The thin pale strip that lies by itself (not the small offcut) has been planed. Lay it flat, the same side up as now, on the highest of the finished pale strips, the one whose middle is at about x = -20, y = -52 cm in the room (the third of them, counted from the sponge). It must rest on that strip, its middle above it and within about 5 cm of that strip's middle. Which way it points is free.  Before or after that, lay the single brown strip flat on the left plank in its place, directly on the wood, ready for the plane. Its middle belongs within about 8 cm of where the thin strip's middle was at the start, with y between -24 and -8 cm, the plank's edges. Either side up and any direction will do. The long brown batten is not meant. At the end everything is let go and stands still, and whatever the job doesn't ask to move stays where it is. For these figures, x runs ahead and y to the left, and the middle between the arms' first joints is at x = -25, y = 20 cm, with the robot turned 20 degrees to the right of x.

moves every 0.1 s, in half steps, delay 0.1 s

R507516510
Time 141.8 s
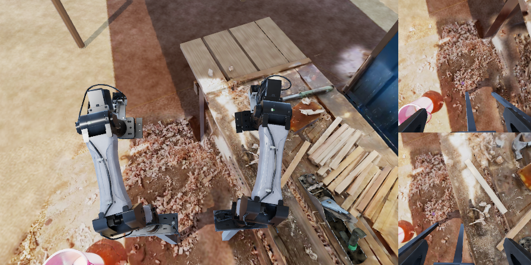C560 R543673361494588546600503507092 L434672352498588547600501502092

R515530521500496500500
R524550535500488500492
R530558547500480500492
R528558551503476501500
R526560555503470501492
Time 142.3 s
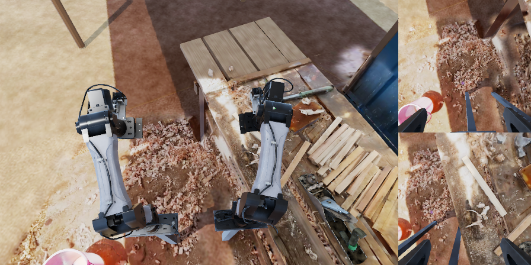C560 R548683366492590543599503512085 L434672352498588547600501502092

R524558556504466499493
R524556556504464499500
R524562556504464499492
R526564555504462502492
R525562551504464502500
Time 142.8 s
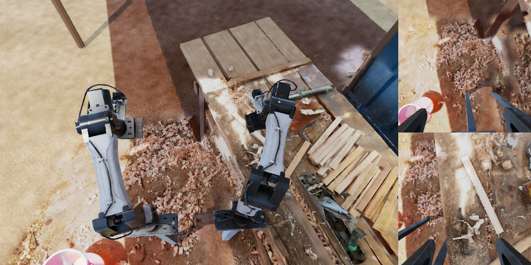C560 R554696375486591540596503529071 L434672352498588547600501502092

R525564551504462502492
R522568550504462502492
R521566549503464501500
R520570544501464502493
R519570542504464502493
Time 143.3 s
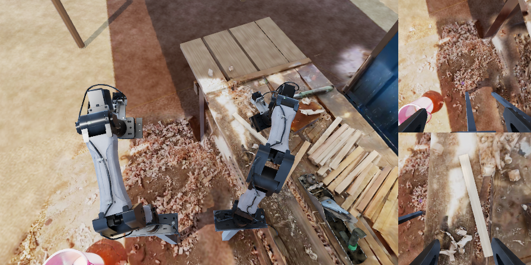C560 R559711384478591534588503547060 L434672352498588547600501502092

R520566540504464502500
R516560535507470503500
R510552529507478503500
R507540524508484502500
R501538516505486504500
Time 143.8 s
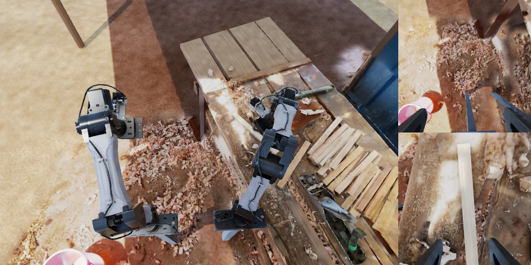C560 R563723389475591532580502560057 L434672352498588547600501502092

R498540508502490506500
R496534501497492507500
R495530496497496507500
R494528495497496507500
R493530493496498508500
